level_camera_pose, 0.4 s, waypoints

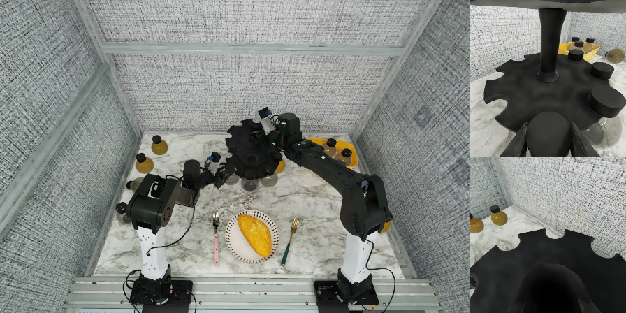R 84 636 644, -61 39 69, 76 1 65, 38. L -21 770 565, 80 17 58, 59 -6 -80, 40. Camera 888, 0 77 63, 100 0 0
R521659411439539569576501565038 L495693391580517558559494420040

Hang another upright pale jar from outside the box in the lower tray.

R521659411439539569576501566032 L498693392576517563564494424035
